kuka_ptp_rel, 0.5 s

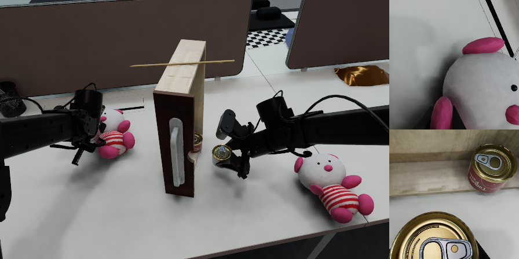R joints 11 105 63 -11 -35 -41, 401 -109 65, 33 68 -66, 91 -42 2, 52. L joints -11 119 87 -16 -21 -70, 541 251 55, 63 21 -75, 73 -48 49, 14. Camera -38 35 598, 72 -11 -69, -15 -99 0

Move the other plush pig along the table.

R: PTP_REL {A1 0.15, A2 -0.16, A3 -0.10, A4 0.13, A5 0.46, A6 0.01}
R: GRIP(11.0)
L: PTP_REL {A1 0.02, A2 -0.03, A3 -0.11, A4 -0.24, A5 -0.06, A6 -0.04}
L: GRIP(0.0)
